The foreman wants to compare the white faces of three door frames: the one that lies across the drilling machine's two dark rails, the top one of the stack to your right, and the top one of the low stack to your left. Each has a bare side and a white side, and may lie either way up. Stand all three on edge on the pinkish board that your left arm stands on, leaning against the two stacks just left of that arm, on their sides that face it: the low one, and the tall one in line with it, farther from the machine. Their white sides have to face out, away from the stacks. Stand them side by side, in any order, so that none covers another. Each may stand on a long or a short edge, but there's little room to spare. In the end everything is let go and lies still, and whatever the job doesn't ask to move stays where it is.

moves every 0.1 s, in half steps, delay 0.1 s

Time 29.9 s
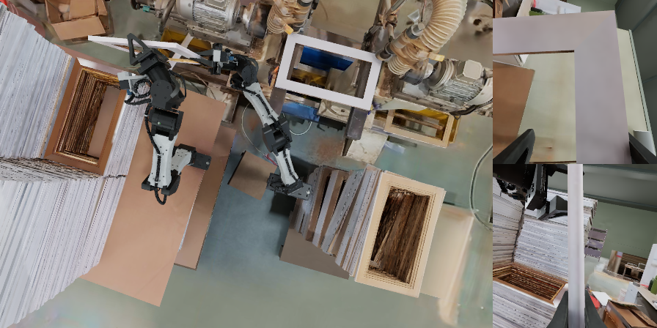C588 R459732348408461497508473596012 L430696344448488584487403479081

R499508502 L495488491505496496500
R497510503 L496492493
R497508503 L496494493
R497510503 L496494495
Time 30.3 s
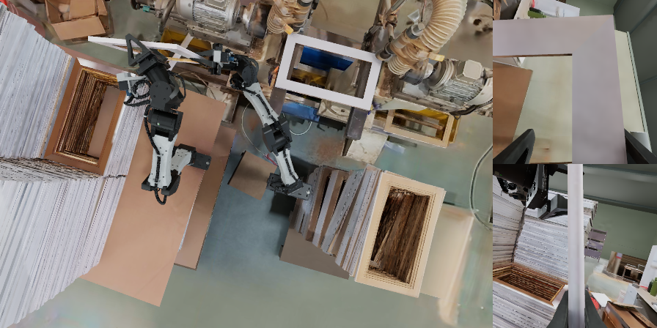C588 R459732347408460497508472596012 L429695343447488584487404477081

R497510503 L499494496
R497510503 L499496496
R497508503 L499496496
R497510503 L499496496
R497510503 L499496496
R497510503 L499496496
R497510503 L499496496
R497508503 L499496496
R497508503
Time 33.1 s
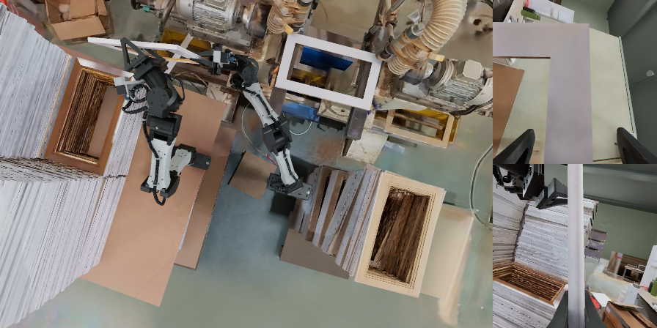C588 R459732347408461496508472596012 L428690339445483582485405471081

R499508504 L506510509493502506500
R499508504 L506510509493502506500
R499508504 L506510509493502506500
R499506504 L506510509493502506460
R497508505 L505510509493502506460
R499506504 L505510509495502504460
R499508504 L504506507497502503460
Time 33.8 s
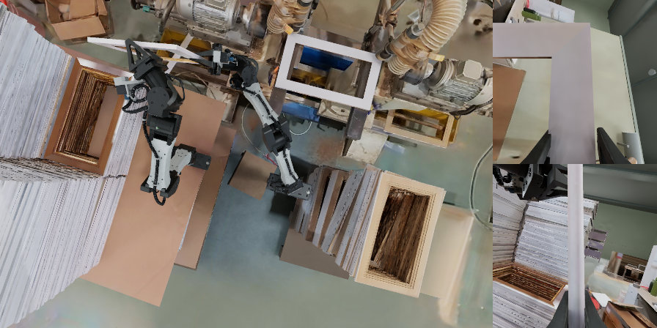C588 R459732347408461496508472596012 L428691340446484583487405473037

R499510504 L504504505499502502464
R500510506 L504504505499502502464
R499508504 L504504505499502502464
R500510506496500499540 L504504505
R500510506496500499540 L504504505
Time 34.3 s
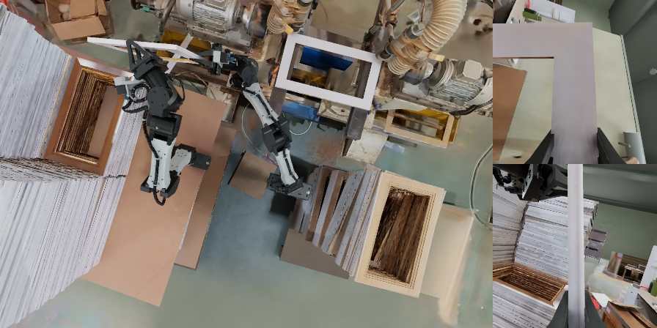C588 R459732347408460496508472596016 L428691340446484583487405473037

R499510504495500497539 L504502505
R496518507493498496512 L502492501506502498490
R496520507492498494506 L501486498509502495490
R496520507492498494500 L501484498511502495490
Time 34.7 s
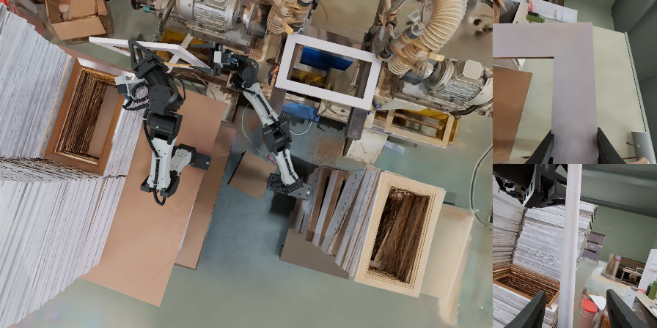C588 R459730347409459496509470595060 L429693341446487583490403478037

R496522509492498494500 L501484498511502495490
R496522509492498494500 L501484498511502495490
R526542505494496493534 L501484498511502495490
R554564502494494491534 L501484498511502495490
R586582504491494490519 L485486481509510487490
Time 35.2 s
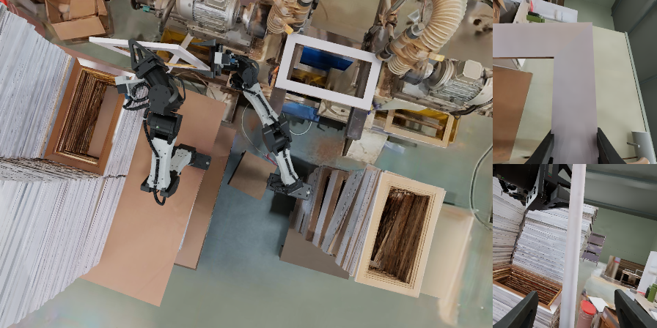C588 R461731346410458495510469594093 L429693341446487583490403478037

R607586506491494488500 L466486466509518479490
R627562524469506494500 L446506444498524469490
R632540535446514498500 L436518418490526461490
R621524527435520505500 L457550410476528450490
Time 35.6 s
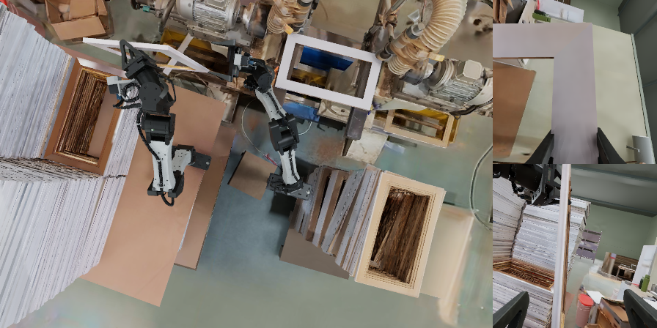C588 R480741351409459505515478596093 L417696337447495584481404482037

R612514523433522514500 L483586424465532441490
R606524517433524520500 L511620443460534430490
R604540517430526525500 L523640454460532420490
R605554513431526527500 L532648456466522412490
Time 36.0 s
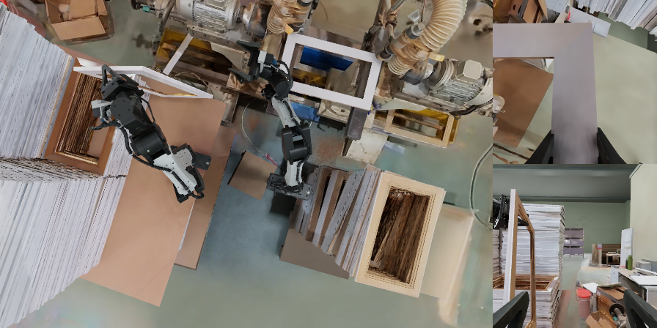C588 R496739351414455526528501596093 L408705325450518585460408496037

R610556509432528531500 L541642452473514410490
R615560504435530534500 L547636452482504410490
R617564497436530538500 L545644451485496407490
R618574491438530540500 L544650447487484406490
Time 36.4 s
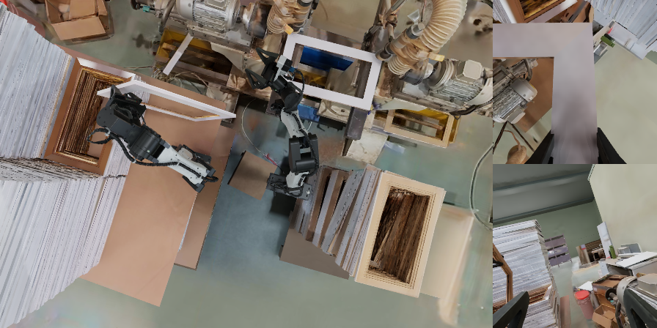C588 R515744350430455555542536583093 L407727315463548579427432507037

R619582486439530541500 L549646443492476409490
R619592480439530543500 L543632438495466419490
R617598474439530543500 L532624435497456426490
R616606469440532545500 L502600425499446442490
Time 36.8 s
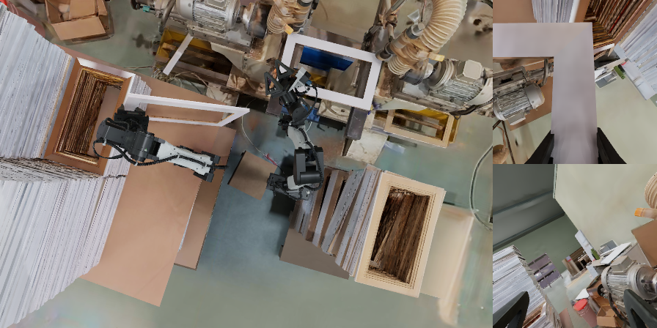C588 R533752346451459577545563563093 L406747305465563570410457494037

R615614467440532547500 L482582418498438455490
R612622461443532549500 L476546411499434467490
R611630458443532549500 L478522413501436475490
R607634452445534550500 L476492405502434485490
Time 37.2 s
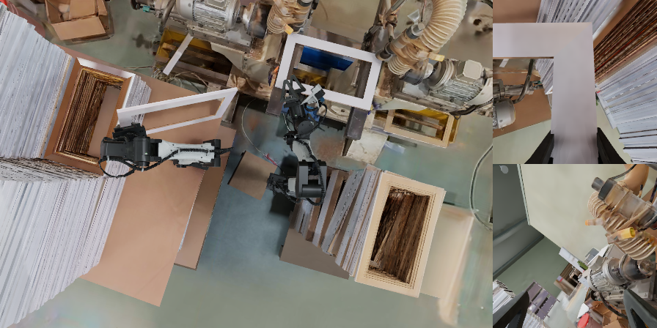C588 R549761339472467590540581542093 L399754292450567555413463467037

R604634447450534551500 L475470401500436494490
R599640446450536551500 L477438399498440507490
R597644445452536552500 L476424395493442514490
R595648453452538552500 L478412394489450520490
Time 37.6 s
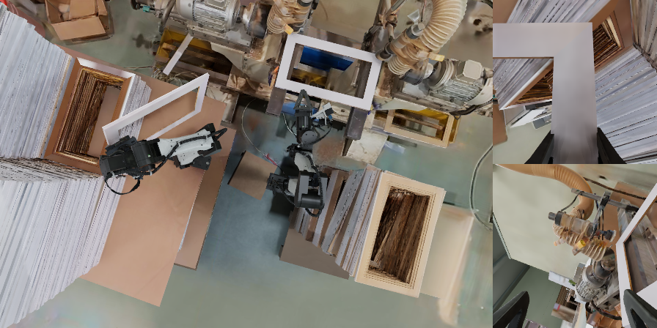C588 R568776330501483599524596516093 L390744271427563527437452439037

R595652462452538552500 L478402394486454526490
R583628484459532546500 L473396393481464530490
R570608500465526540500 L469394392476470533490
R532584504474510528500 L464396390468480534490
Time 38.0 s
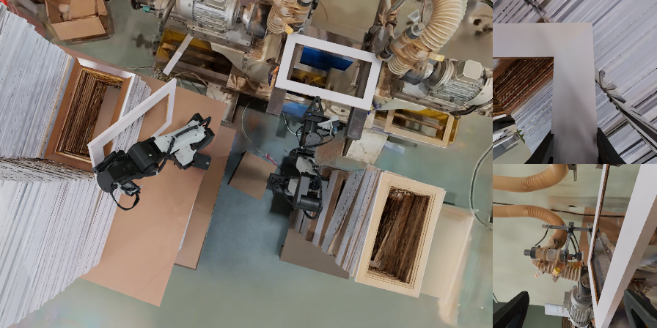C588 R582789327523499597506600499093 L386727251413550499463434435037

R505556505484498517500 L460396384459484534490
R491540498488494509500 L460402374451488532490
R491538498488494508500 L456406367442492530490
R493538498488494508500 L457420358435494526490
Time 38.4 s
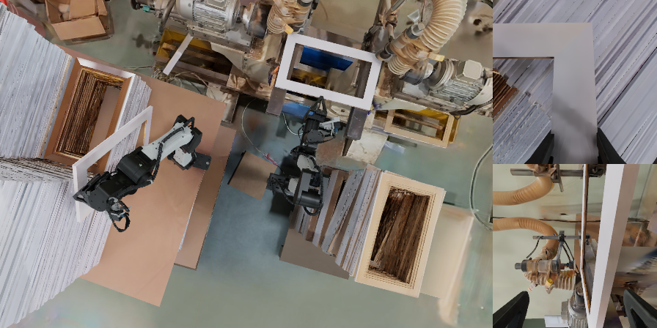C588 R584791328526503597502600497093 L378716229409536480479418447037

R495538497489494507500 L459426356430496523490
R493536498489494507500 L462438351425498520490
R491536498489494507500 L461452347424498517490
R491536498489494507500 L460474343426498512490
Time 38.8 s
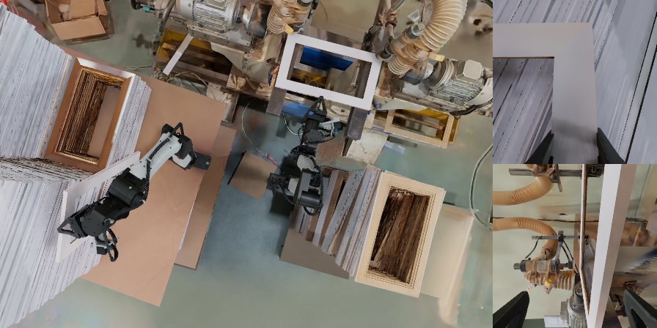C588 R584791328526503597502600496093 L372710205407520468488404475037

R493536498489494507500 L460484343428498509490
R495536497489494507500 L461490349432500508490
R495536497489494507500 L465492354434500508490
R493536498489494507500 L461504395450496505490
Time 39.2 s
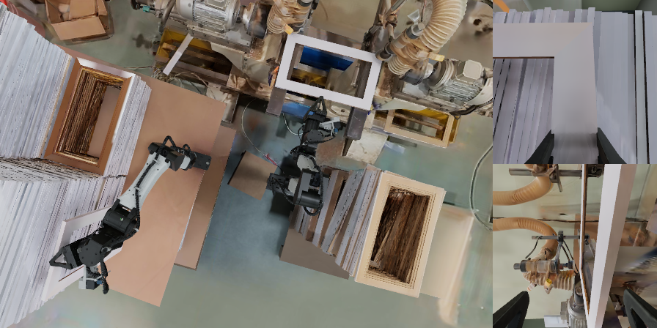C588 R584791328526503597502600496093 L365715183407511465489401496037

R491536498489494507500 L459512432464492504490
R491536498489494507500 L467500472474492505490
R493536498489494507500 L472492487479492506490
R495536497489494507500 L483490490486494504490
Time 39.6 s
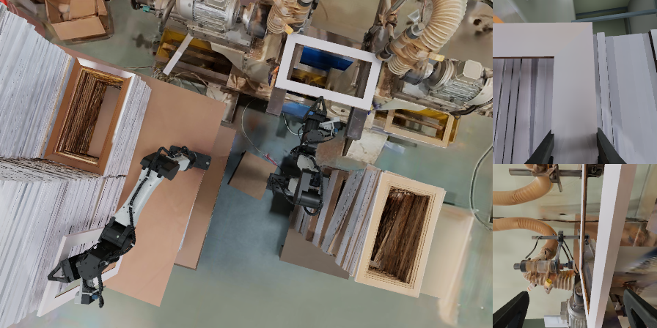C588 R584791328526503597502600496093 L359721173407507464489401507037

R493536498489494507500 L493498489492496500490
R491536498489494507500 L500504485498494499490
R491536498489494507500 L501512481499494496490
R493536498489494507500 L501520479503494495490
R495536497489494507500 L499528480505494495490
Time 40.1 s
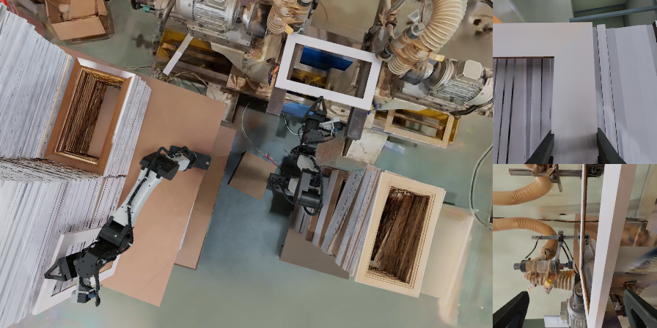C588 R584791328526503597502600496093 L357722173407507464490401508037

R495536497489494507500 L501532479507494494490
R493536498489494507500 L501534481508494492490
R491536498489494507500 L502526483507494494490
R491536498489494507500 L502520485505494495490
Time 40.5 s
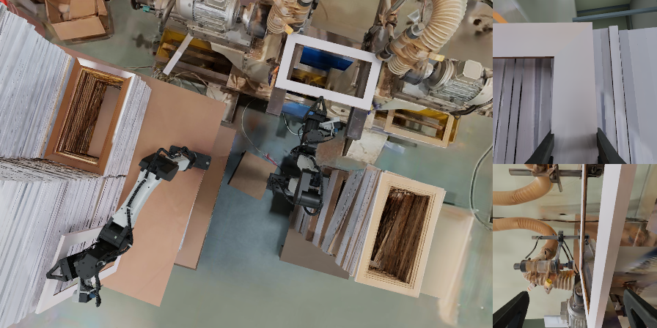C588 R584791328526503597502600496093 L357726172407510465488401504037

R493536498489494507500 L505512486501492496490
R495536497489494507500 L505508486501492496490
R493536498489494507500 L505508486501494496490
R491536498489494507500 L505508486501494496490
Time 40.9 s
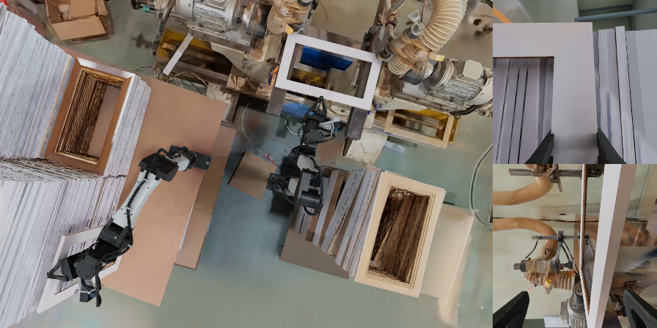C588 R584791328526503597502600496093 L357726172407511465487401503037

R491536498489494507500 L505506486499494498490
R493536498489494507500 L505504486499494498490
R495536497489494507500 L505504486498494499490
R495536497489494507500 L505504486498494499490
R493536498489494507500 L505504486498492499490
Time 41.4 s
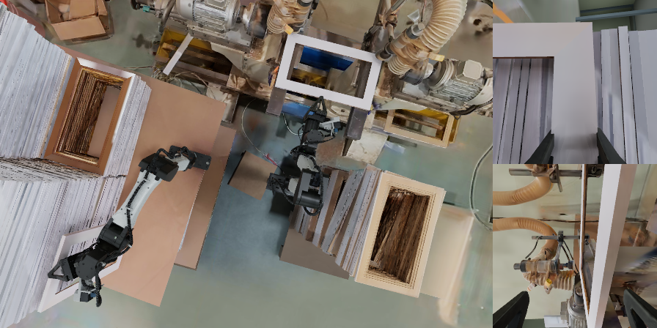C588 R584791328526503597502600496093 L357727172407512465487401502037

R491536498489494507500 L505502486498492499490
R491536498489494507500 L505498486498494499490
R493536498489494507500 L505496488496494499490
R495536497489494507500 L505496488496494499490
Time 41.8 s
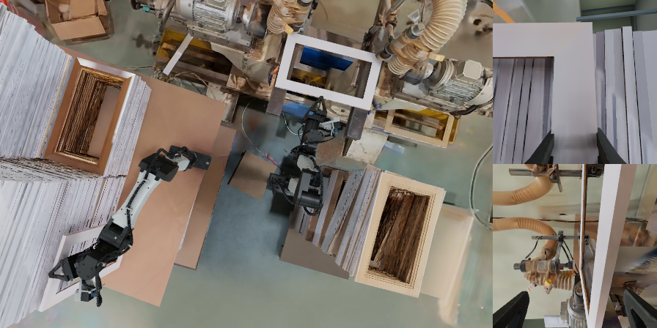C588 R584791328526503597502600496093 L357728172407512465486401502037

R493536498489494507500 L505496486498494499490
R493536498489494507500 L505496486496494499490
R491536498489494507500 L505496488496494499490
R493536498489494507500 L505496486496492499490
R495542505493494506500 L506504476491486498490
R497548513495494505500 L507512465485480500490
R499546525495494505500 L494526464485482498490
R501528533501494504500 L482528472485486498490
R503518543499494504500 L473516485483490498490
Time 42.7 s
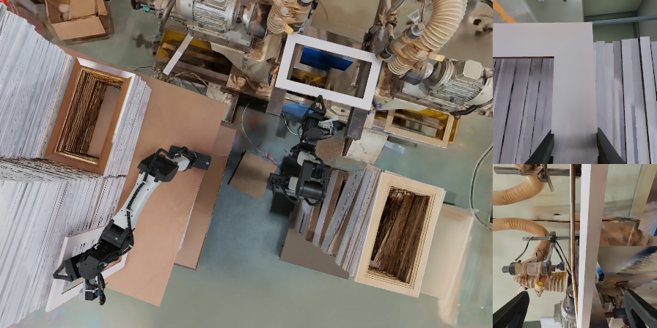C588 R585797332526507596501600493093 L356735169410515460483401500037

R506528546491494506500 L470512488481494499490
R506530544489494507500 L476520488485494498490
R505536540486494508500 L482528488487494497490
R500546529484494509500 L488528493493498498490
